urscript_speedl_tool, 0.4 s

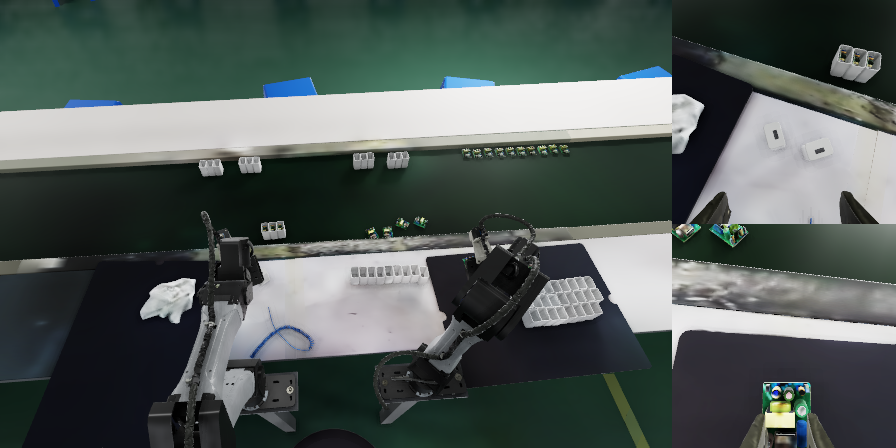R 383 910 480, -6 78 62, 98 -6 17, 25. L -253 806 409, -27 75 60, 92 1 40, 66. Camera 984, -1 83 56, 100 1 0

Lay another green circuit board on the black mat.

speedl(in_tool([-0.085, 0.005, -0.012, -0.04, -0.09, 0.19]), a=5) # right
rq_move(255) # right
speedl(in_tool([0.000, 0.000, 0.000, 0.00, 0.00, 0.00]), a=5) # left
rq_move(72) # left
